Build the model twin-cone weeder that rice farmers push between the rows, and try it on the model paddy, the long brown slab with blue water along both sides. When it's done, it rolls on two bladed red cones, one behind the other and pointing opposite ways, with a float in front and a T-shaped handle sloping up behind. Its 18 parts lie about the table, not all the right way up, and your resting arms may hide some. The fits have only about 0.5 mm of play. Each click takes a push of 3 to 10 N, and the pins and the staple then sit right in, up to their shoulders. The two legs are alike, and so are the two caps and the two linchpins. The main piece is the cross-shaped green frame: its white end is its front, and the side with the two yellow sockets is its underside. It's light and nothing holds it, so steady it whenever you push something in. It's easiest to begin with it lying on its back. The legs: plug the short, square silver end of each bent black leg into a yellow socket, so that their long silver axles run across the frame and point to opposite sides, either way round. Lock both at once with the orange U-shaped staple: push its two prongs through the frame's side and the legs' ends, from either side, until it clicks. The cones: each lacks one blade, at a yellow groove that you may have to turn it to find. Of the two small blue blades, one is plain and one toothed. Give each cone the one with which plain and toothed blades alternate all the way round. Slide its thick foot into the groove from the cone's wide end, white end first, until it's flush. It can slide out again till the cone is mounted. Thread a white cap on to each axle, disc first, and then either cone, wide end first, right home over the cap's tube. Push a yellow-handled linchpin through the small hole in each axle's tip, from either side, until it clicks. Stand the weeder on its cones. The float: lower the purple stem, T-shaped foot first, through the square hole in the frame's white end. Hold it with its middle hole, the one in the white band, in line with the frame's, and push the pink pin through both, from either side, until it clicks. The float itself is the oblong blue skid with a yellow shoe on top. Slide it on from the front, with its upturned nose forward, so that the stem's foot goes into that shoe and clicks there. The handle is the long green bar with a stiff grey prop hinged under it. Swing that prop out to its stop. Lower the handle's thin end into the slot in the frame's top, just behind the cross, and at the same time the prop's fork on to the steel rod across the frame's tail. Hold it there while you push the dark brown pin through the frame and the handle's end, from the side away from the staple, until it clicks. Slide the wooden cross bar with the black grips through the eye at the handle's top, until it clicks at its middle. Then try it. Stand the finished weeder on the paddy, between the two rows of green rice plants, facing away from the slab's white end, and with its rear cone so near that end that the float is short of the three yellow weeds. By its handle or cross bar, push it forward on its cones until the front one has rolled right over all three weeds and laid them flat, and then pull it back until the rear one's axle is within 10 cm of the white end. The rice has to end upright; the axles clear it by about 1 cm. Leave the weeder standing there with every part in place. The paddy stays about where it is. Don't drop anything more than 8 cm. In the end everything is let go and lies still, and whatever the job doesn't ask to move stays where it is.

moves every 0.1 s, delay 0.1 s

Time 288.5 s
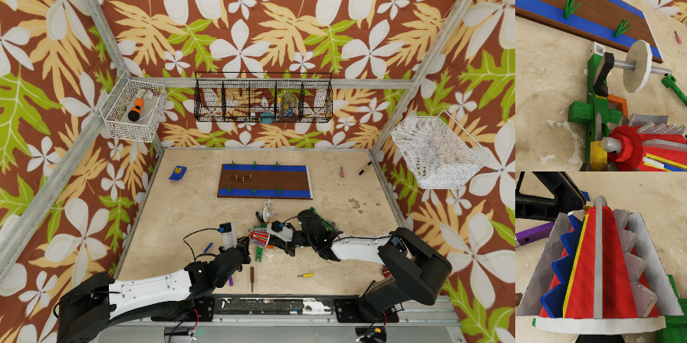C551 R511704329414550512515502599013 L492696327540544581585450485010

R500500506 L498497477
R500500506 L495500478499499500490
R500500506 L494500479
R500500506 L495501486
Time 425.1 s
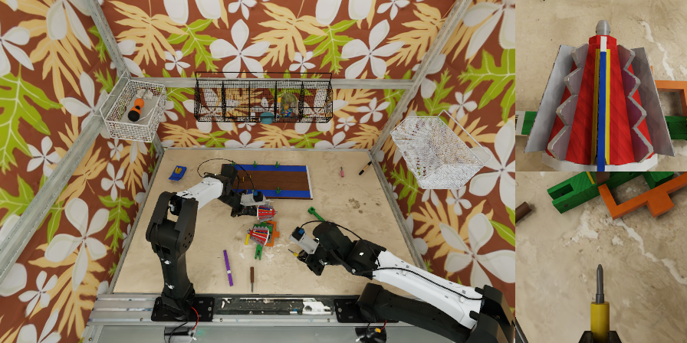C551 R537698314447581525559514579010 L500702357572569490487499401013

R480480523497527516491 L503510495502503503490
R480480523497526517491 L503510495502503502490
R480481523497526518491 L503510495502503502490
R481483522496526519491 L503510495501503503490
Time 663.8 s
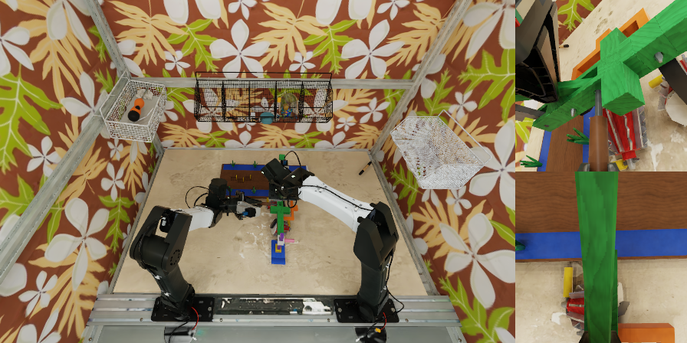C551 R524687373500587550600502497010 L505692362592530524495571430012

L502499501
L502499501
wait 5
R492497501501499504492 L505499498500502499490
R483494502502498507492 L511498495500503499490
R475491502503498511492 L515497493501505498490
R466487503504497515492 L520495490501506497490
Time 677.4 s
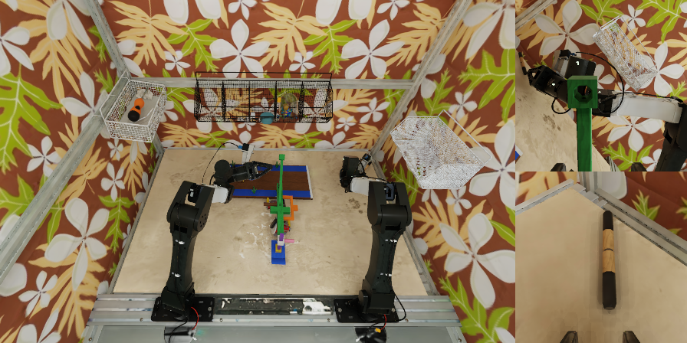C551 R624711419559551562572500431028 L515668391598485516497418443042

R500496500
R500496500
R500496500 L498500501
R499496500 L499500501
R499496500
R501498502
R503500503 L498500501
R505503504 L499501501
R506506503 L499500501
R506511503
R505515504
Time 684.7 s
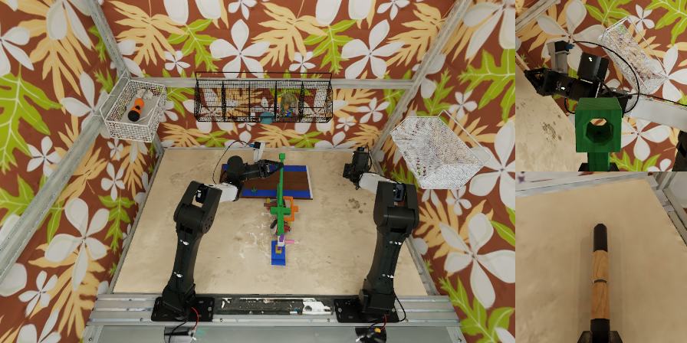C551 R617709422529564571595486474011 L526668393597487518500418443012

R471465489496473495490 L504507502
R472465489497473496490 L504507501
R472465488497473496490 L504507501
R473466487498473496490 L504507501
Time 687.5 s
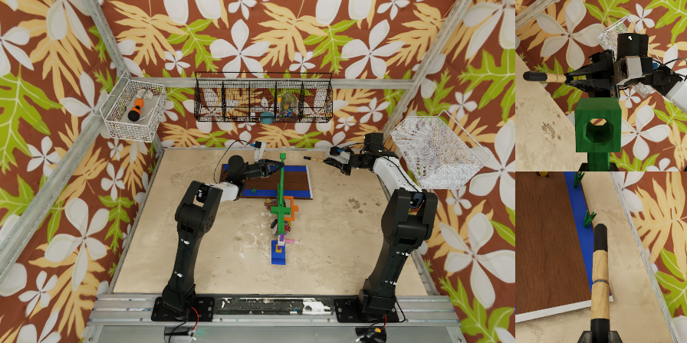C551 R571675405427551545521455587011 L527668393598487517499417444011

R465473480512477508490 L501506499
R468477482511480508490 L501505499
R472480484509483508490 L501506499
R474482486506487507490 L501505499
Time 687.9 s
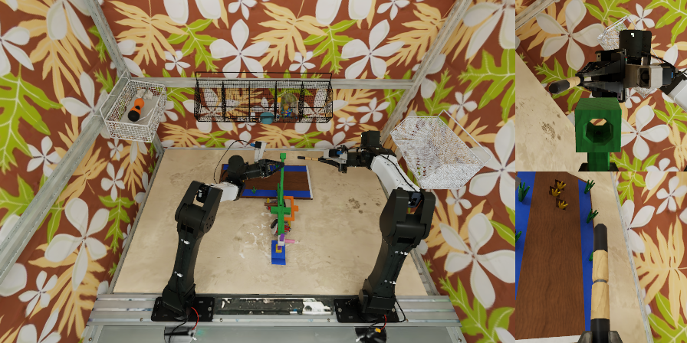C551 R564670403417543537509445583011 L527668393598487517499417444011

R477484488504490505490 L501506500
R479486490502493504490 L501506499
R479487492502494504490 L501505499
R480487492502495504490 L500505499
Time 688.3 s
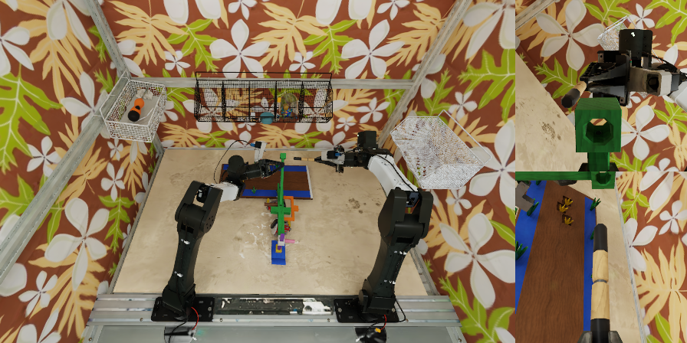C551 R560669401415540534505443582011 L527668393598487517499417444011

R481487492501496504490 L500506500
R483488491500496504490 L500505499
R486489491498497504490 L501505499
R488490490498497504490 L501506499
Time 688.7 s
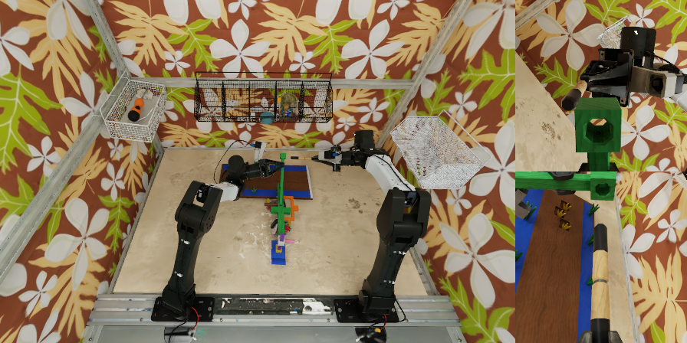C551 R558668402414539533504440580011 L527668393598487517499417444011

R489490490498497504490 L500505499
R490490490498497503490 L500505499
R490491489497497503490 L500505499
R490491489497497503490 L501505499
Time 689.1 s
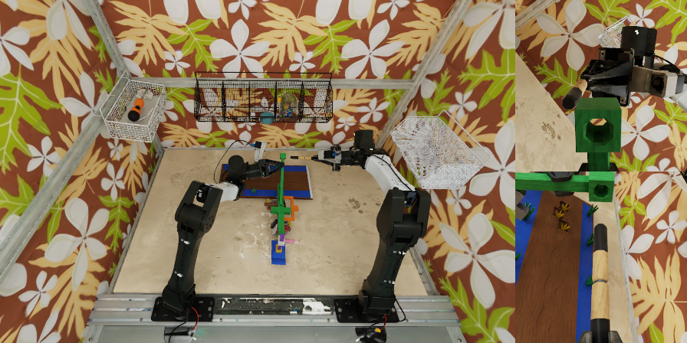C551 R558668402414539533504440580011 L527668393598487517499417444011

R490491489497497503490 L500505499
R490491489497497503490 L501505499
R490491489497497503490 L501505499
R491491490498498503490 L500505499
R494491493499498503490 L500505499
R497491495 L500505499
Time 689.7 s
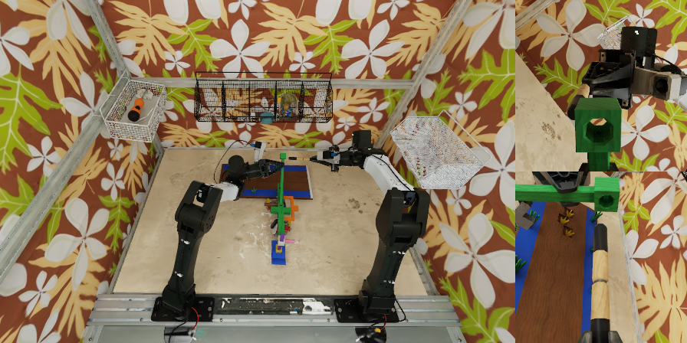C551 R555668401413538530504442582011 L527668393598487517499417444011

R499491496 L500505499
R500492496 L500505499
R500493496 L500505499
R500493497 L500505499
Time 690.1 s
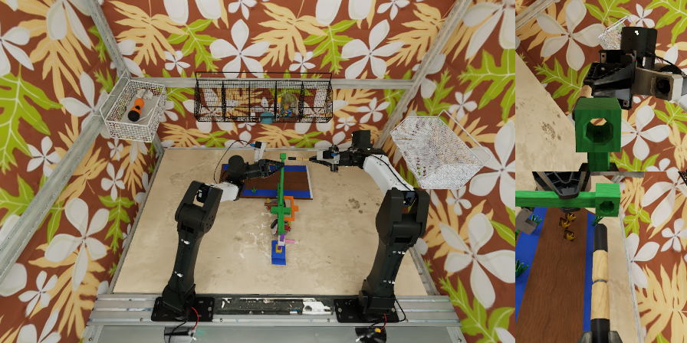C551 R555668400412537530504443582011 L527668393598487517499417444011

R500493497 L500505499
R500493497 L500505499
R500493497 L500505499
R500493497 L500505499
R500493497 L500505499
R500493497 L500505499
R500494497 L500505499
R500497498 L500505499
L500505499
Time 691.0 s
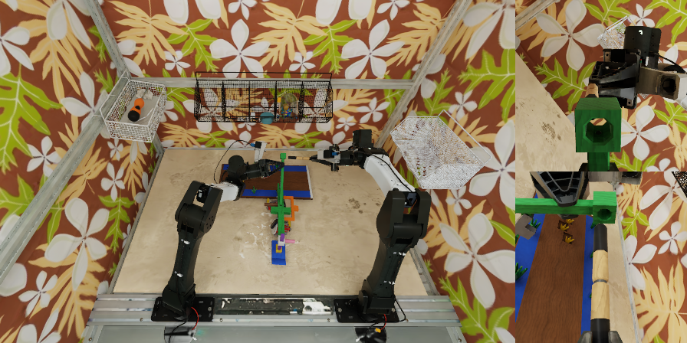C551 R555666400412536530504442581011 L527668393598487517499417444011

L500505499
L500505499
L500505499
L500505499
L500505499
L500505499
L500505499
R499497500 L501503499
R498495500 L502500498
R497493500 L502500498
R496492501 L502501498
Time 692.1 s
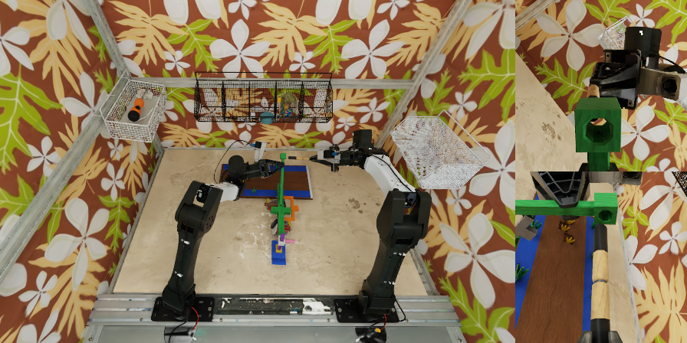C551 R555666399412536530504442582011 L527668393598487518499417444011

R497493501 L502501499
R498493502 L502501498
R499493502 L502501498
R499493502 L502501498
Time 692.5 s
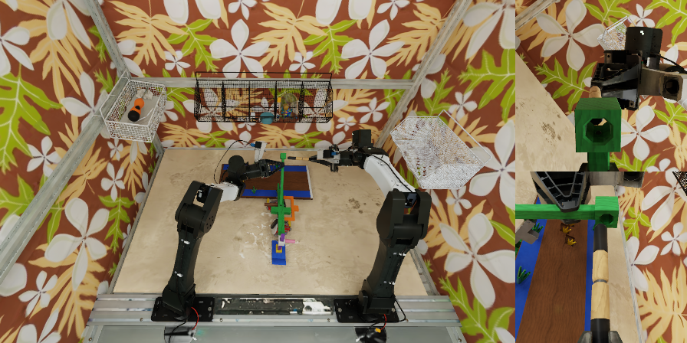C551 R554666399412536529504443582011 L527668393598487518499417444011

R499493503 L502501498
R499493503 L501500498
R499493503 L501501498
R499493503 L501500498
R499493503 L501501498
R499494502 L501501498
R499497502 L501500498
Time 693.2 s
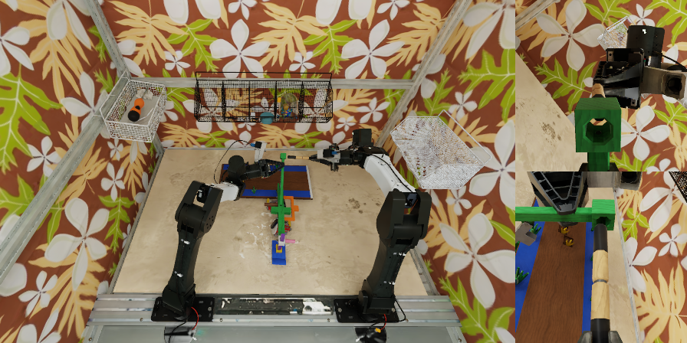C551 R554664399412536530504442581011 L527668393598487518499417444011

L501501498
L501501498
L501501498
L501501498
L501501498
L501501498
L501501498
R501502500 L501501498
R498503501 L501501498
R496504501 L501501498
R495504501 L501501498
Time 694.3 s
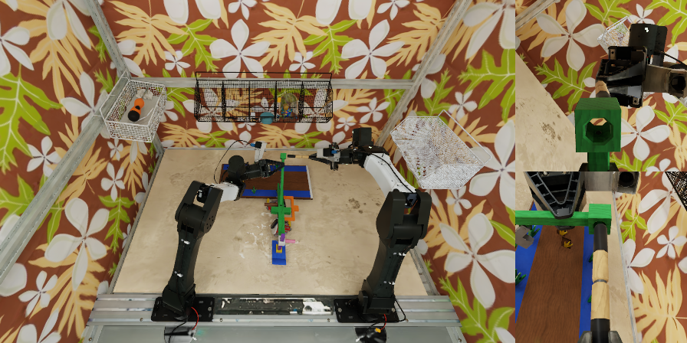C551 R553663399411536529504442582011 L527668393598487518499417444011

R497504502 L501501498
R500504502 L501501498
R500504502 L501501498
R500504502 L501501498
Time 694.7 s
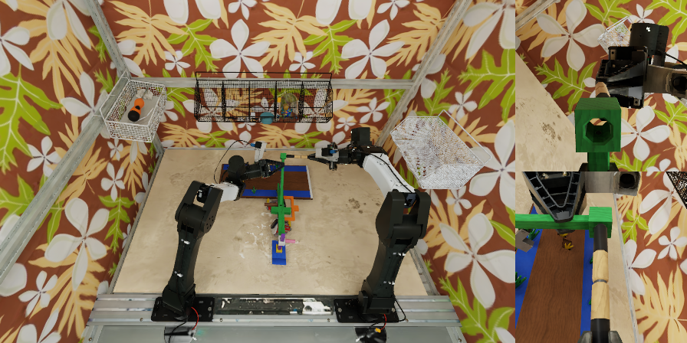C551 R553663400412536530504443582011 L527668393598487518499417444011

R500504501 L501501498
R500504501 L501500498
R500504501 L501501498
R500504501 L501501498
R500504501 L501500498
R500505501 L501501498
R500505500 L501501498
R500505500 L501501498
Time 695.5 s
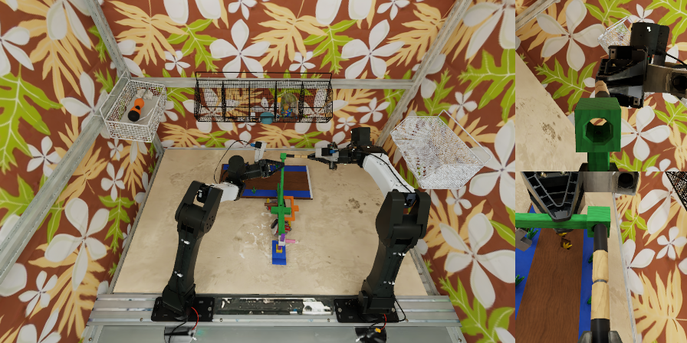C551 R553663400412536530504442581011 L527668393598487518499417444011

R500505500 L501501498
R500505500 L501501498
R500505500 L501500498
R500505500 L501501498
R500505500 L501501498
R500505500 L501500498
R500504500 L501501498
R500503500 L501500498
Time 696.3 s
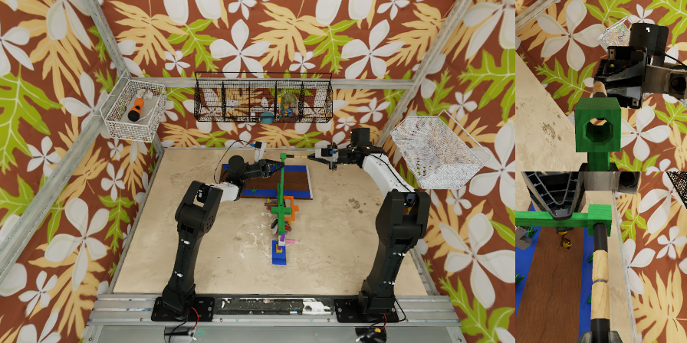C551 R552664400412536530504442581011 L527668393598487518499417444011

L501500498
L501500498
L501500498
L501501498
R500501500495500500490 L502501497
R498500500491500500490 L503501496501501501490
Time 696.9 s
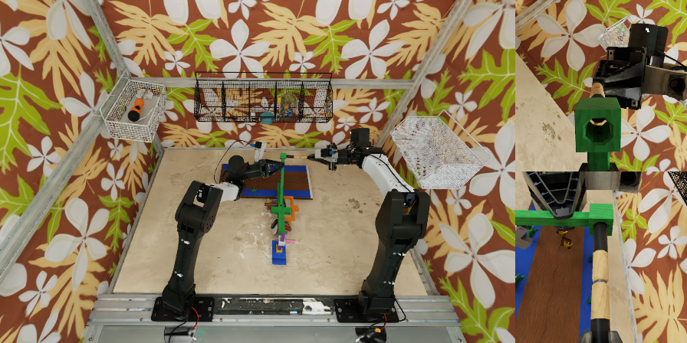C551 R552665400412536530504442581011 L527668393598487518499417444011

R497499501487499500490 L503501496
R496502502485499501490 L503501496
R493505501484497502490 L504502495
R491508498483497503490 L505502494500502501490
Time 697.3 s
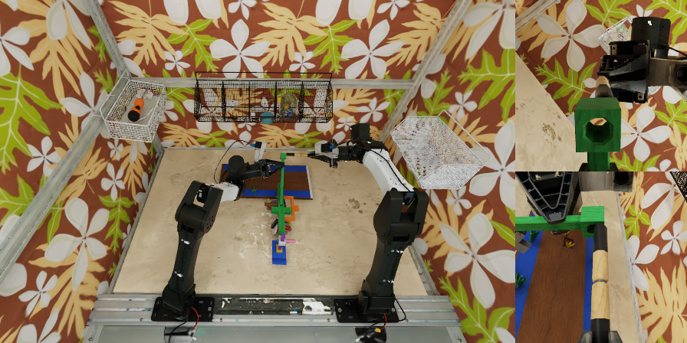C551 R553662401413540528504450586011 L527668394598487518499417444011

R488507496490497503490 L506502493500503501490
R486507494497496503490 L507502492501503501490
R485507493508496503490 L507502492501503501490
R484503491517497502490 L507501492501503501490
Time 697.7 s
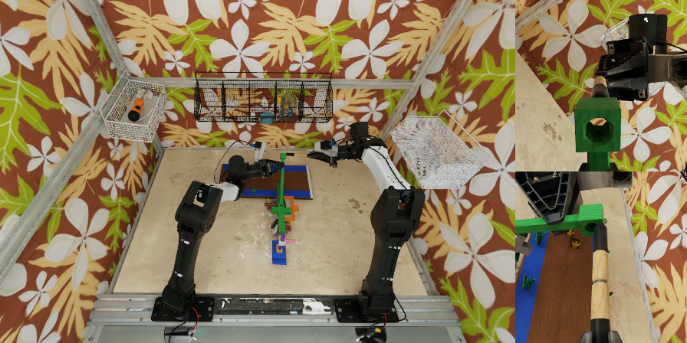C551 R553665401413541526505454589011 L527669394597488519500417445011

R484495491525497502490 L507500491502503501490
R483487495531497501490 L507500491502503500490
R483485499529496502490 L507500491502503500490
R484485499524495502490 L507500491502503500490
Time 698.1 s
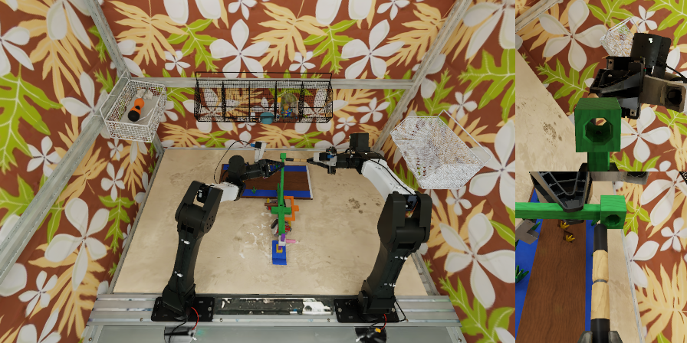C551 R552668398414536536506437577011 L527669394597488519500417445011

R484485500513494502490 L507500491502503500490
R484485500505494502490 L507500491502503501490
R484485500494494502490 L508501491502504501490
R484485501486493503490 L508500491502504501490
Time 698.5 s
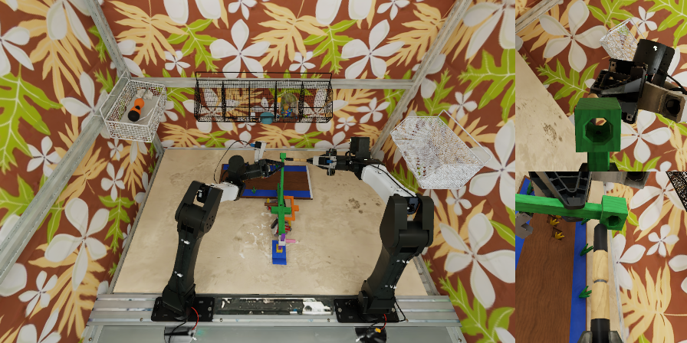C551 R552667399414535538506434575011 L527668394597487519500417444011

R486488502488494503490 L506500492501503501490
R488497498491494503490 L505501493
R490504494493495503490 L504501494500503501490
R492505496495495503490 L502500496500502500490
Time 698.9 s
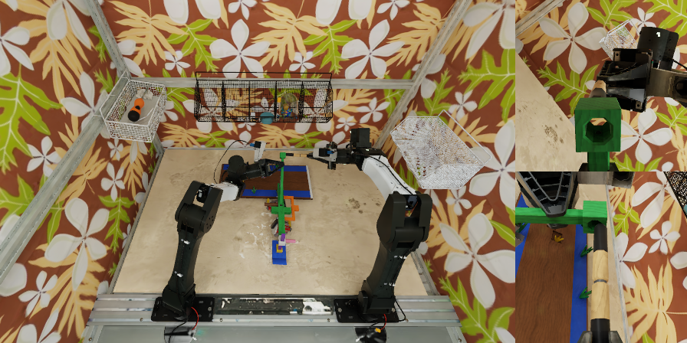C551 R552663401414538535506439579011 L527668394597487519500418443011

R491505497496495503490 L502500496
R491505497497495503490 L502500496
R491505498497495503490 L503500496
R491504498497495503490 L503500496
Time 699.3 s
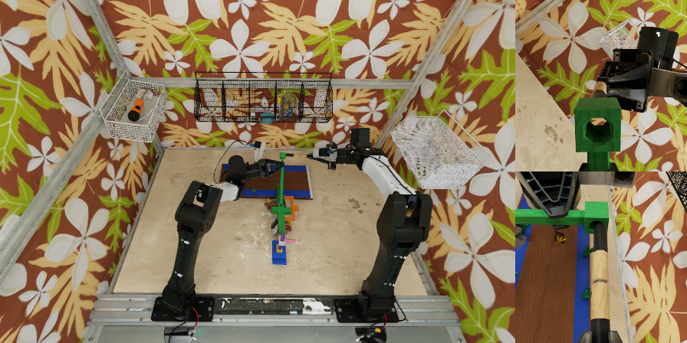C551 R552663401414538535506440580011 L527668394597487519500418443011

R491504498497495503490 L502500496
R491504498497495503490 L503500496
R491505498497495503490 L503500496
R491505498497495503490 L503500496
R492504497498496503490 L503500496
R492504497498496502490 L503500495
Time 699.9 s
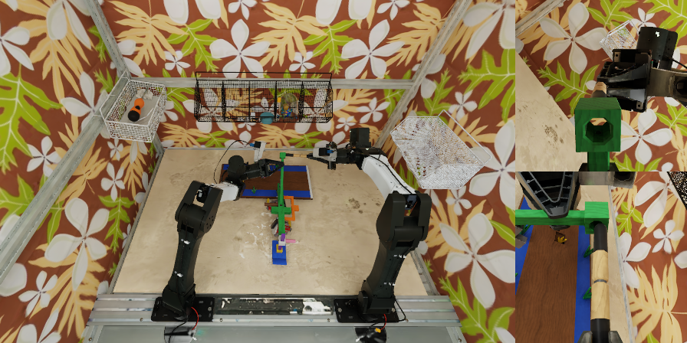C551 R552664401414538534506441580011 L527668394597487520500417444011

R492504497498496502490 L503500495
R492503497498496502490 L503500495
R492504497498496502490 L503500495
R492504497498496502490 L503500495
R492503497498496502490 L503500495
R492503497498496502490 L503500495
R492503497498496502490 L503500495
R492503497498496502490 L503500495
R492504497498496502490 L503500495
R492503497499496502490 L503500495
R493503496499496502490 L503499495
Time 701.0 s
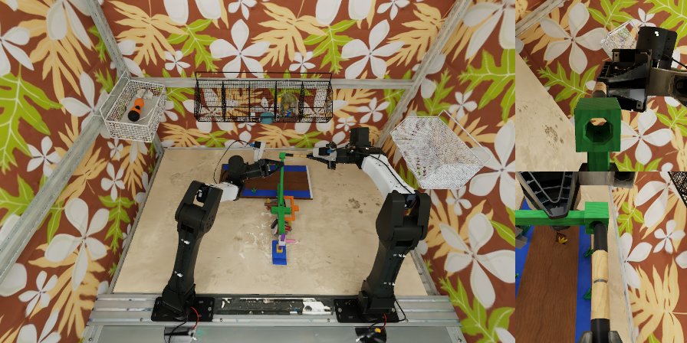C551 R552664401414538534506441581011 L527668395597487520500417444011

R493502496499496502490 L503499495
R493503496499496502490 L503499495
R493503496499496502490 L503499495
R493502496500497502490 L504499494
R493502496499497502490 L503499494
R491502496495494503490 L508501490501504501490
R488501496491492504490 L512502486501506501490
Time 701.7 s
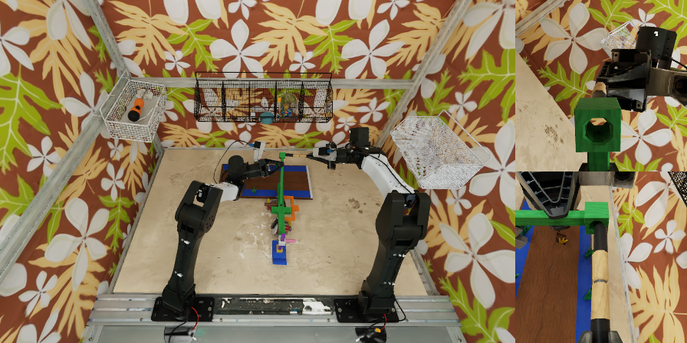C551 R552664401414538533506442581011 L527668395597487520500417444011

R485501496488490505490 L512502486501506501490
R484500494487490506490 L513501484501507501490
R480497489487490506490 L513500483500508501490
R476493485487489507490 L514498481500508501490
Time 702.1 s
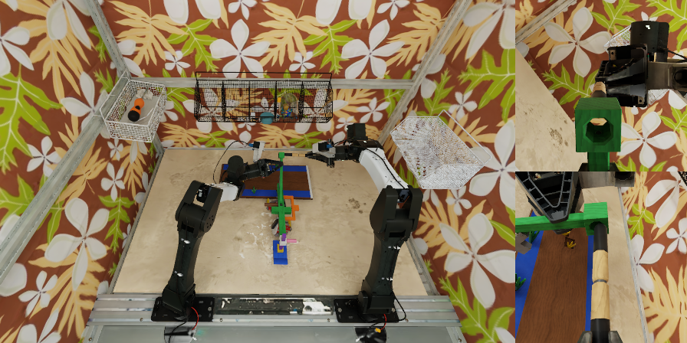C551 R551665403412540525503452588011 L526669396597487522502418443011

R471491481494489508490 L514498481500509501490
R466490478501487509490 L514498481500509501490
R467490477507488509490 L515499480499509501490
R469489476511489508490 L516498480500509501490
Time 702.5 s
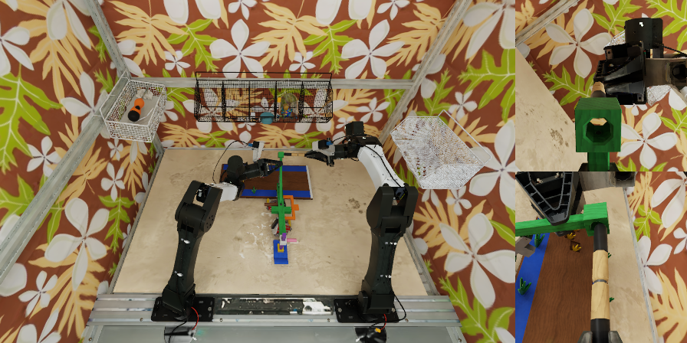C551 R550665404411539523502453588011 L525669396597487523502417444011

R469487475512490507490 L516498479500509501490
R474485479515491506490 L514497483500508501490
R476486479515491505490 L514498484500507501490
R477486479515492505490 L513498485500506501490
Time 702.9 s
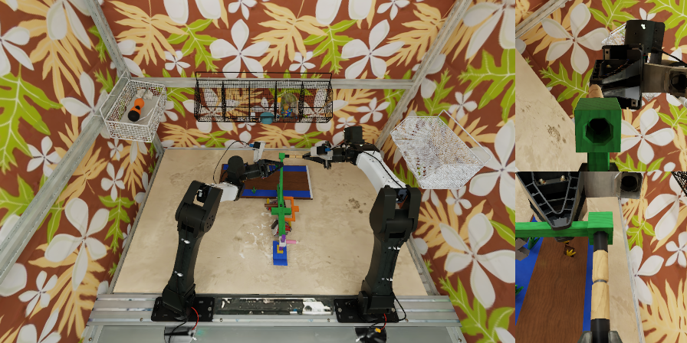C551 R548666402410534526502443582011 L526669395597487520501418443011

R478487478515492505490 L517499481499508501490
R478488478516491504490 L521501477498510502490
R477489479517490503490 L525503473497512502490
R476491479517490503490 L529505470496513503490
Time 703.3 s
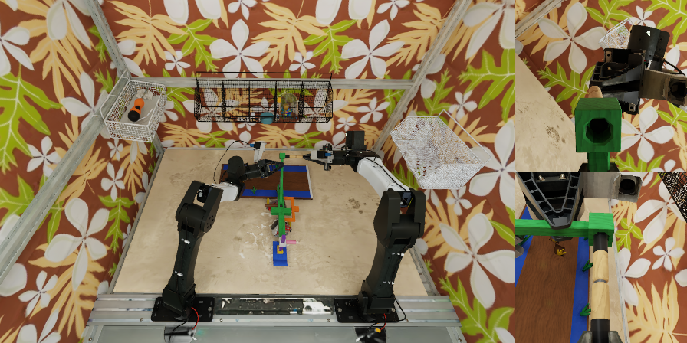C551 R548665401410530531504436576011 L527669394597486519500419441011

R476491480512489503490 L528505470496513503490
R475490482506488502490 L527505471496513503490
R475490484496487502490 L527505471495513503490
R475489485487487502490 L527505471495513503490
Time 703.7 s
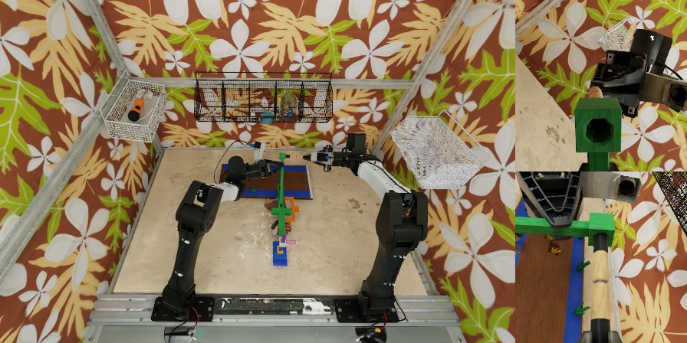C551 R548665401410530532504433575011 L527668394597486519500419441011

R474490485484488503490 L527506471495513503490
R474491484483489505490 L527506470495514503490
R478491484485490505490 L527506469495514503490
R479491484484490505490 L527506469495514503490
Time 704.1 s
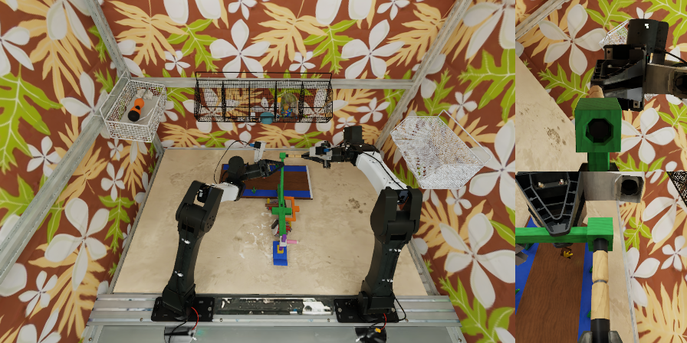C551 R547665402410536525501445584011 L527669395597486520501419442011

R479491484484491506490 L527505469496514503490
R479490484484492507490 L527505468496515503490
R479490482491492507490 L527504467497515503490
R479489481498492507490 L527503467498515503490
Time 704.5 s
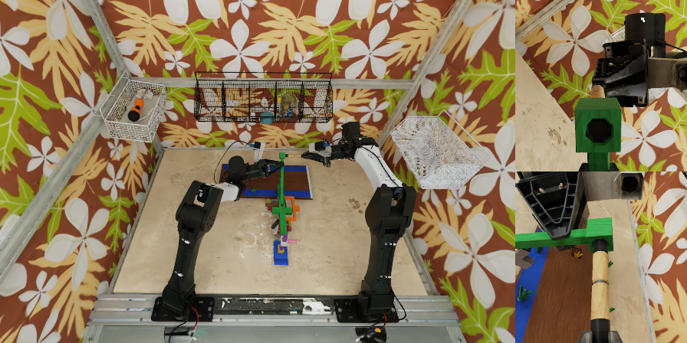C551 R547665403410539520500454589011 L527669395597487521501418443011

R479490480504492508490 L527503466498515503490
R479490480508492508490 L527503466498515502490
R478488479512492507490 L527502466499515502490
R478488480514492506490 L527502467499515502490
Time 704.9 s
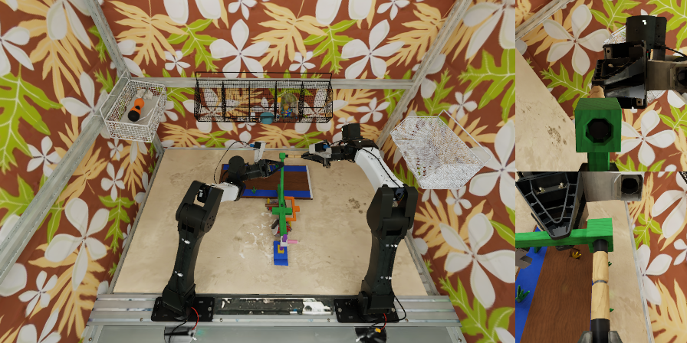C551 R547665402410537523501448585011 L527669395597487521501417444011

R478488480514492506490 L526502468499515502490
R478488480514492505490 L524502469499514502490
R478488481515492505490 L524502470499514502490
R478489480517491504490 L524503471498513502490
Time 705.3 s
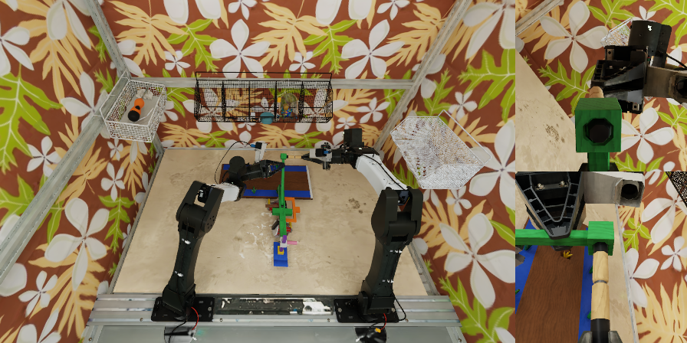C551 R547666401410533528503440580011 L528669394597487519500418443011

R477489480518490504490 L523502471498513502490
R477490481518490503490 L523503471498513502490
R477490482511489503490 L523503471498513502490
R477489482505489503490 L522503472498513502490
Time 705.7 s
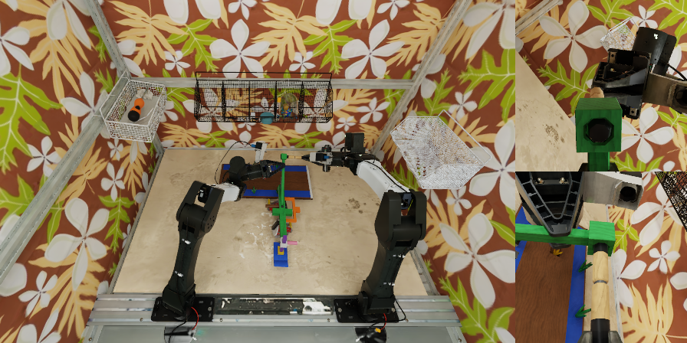C551 R547665401410530532504433574011 L528669394597487519500418443011

R476489484495488503490 L522503472498513502490
R476488486486488503490 L523503472498513502490
R482491489487491502490 L517502478498510502490
R489494490492494502490 L513502481497509502490
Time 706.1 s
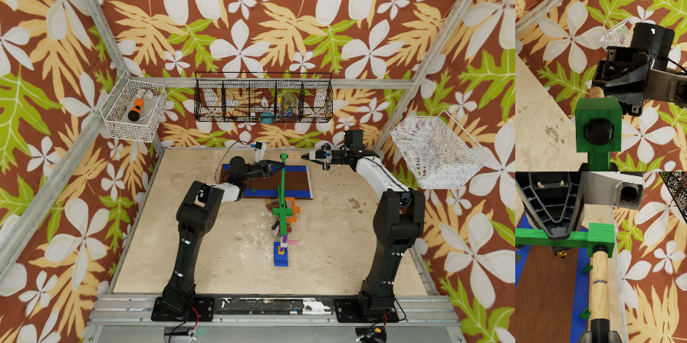C551 R545665401410533527501440580011 L528669394597487519500419442011

R497496492497497502490 L511501484497508502490
R497497493499497502490 L510501486497507502490
R500497495500498501490 L507501489497506501490
R503498496 L505500491498505501490
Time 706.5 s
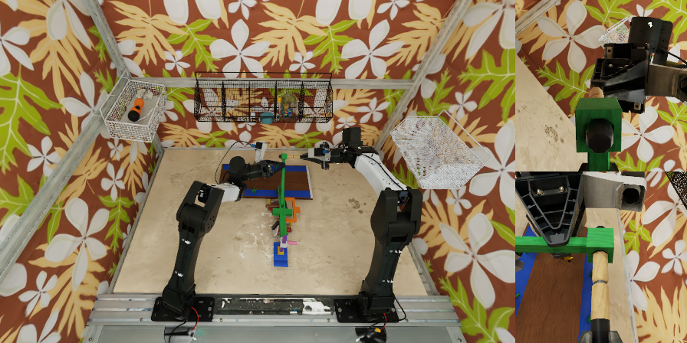C551 R545665401410534526501442581011 L528669393597487519500419442011

R505499497500499500490 L503499493498504501490
R507500499500500500490 L502499495498503501490
R509501500500501500490 L500498497498502501490
R511502502500502499490 L498498499498501501490
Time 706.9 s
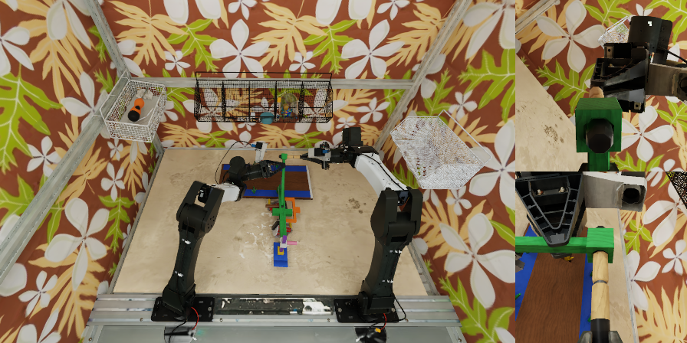C551 R545665401410534526501442581011 L528669393597487518500419442011

R511502502 L498498499
R511501501 L498498499
R511502501 L498498499
R511502501 L498498499
R511502501 L498498499
R511502501 L498498499
R510501501 L498498499
R508501501 L498498499
R508501501 L498498499
R508501501 L498498499
R508501501 L497498499
R508501501 L497498499
R507501501 L497498499
R508501501 L497498499
R507501501 L497498499
R507501501 L497497499
R507501501 L497497500
R507500501 L497497500
R507501501 L497497500
R507500501 L497497500
R506500502 L497497500
R506500501 L497497500
R507500502 L496497500
R506501502 L496497500
R506500502 L497497500
R506500502 L497497500
R506500501 L496497500
R506500501 L496497500
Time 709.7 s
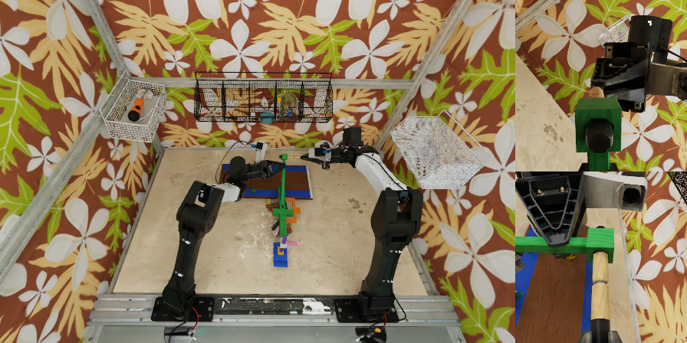C551 R546665400410535526501443582011 L529669393597487518500418442011

R506500501 L496497500
R506500501 L496497500
R506500501 L496497500
R506501501 L496497500
R506500501 L496497500
R505501502 L496497500
R504501502 L496497500
R504500502 L496497500
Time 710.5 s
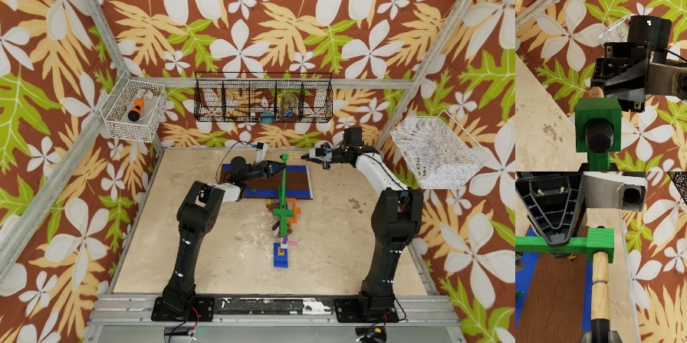C551 R547665400410534525501443582011 L529669393598487518500418442011

R504500502 L496497500
R504500502 L496497500
R504500502 L496497500
R503500502 L495497500
R503500502 L495497500
R503501502 L496497499
R503500502 L496497499
R503500502 L496497499
R503500502 L495497500
R503500502 L495497499
R502500502 L495497499
R502500502 L496497499
R502500502 L496497499
R502500502 L495497499
R502500502 L495497499
R502500502 L495497499
R502500502 L495497499
R502500502 L495497499
R502500502 L495497499
R502500502 L495497499
R502500502 L495497499
R502500502 L495497499
R501501502496501500490 L495497499
R501502502492501501490 L495497499
R500502502488502502490 L495497499
R499504503485501503490 L495498499
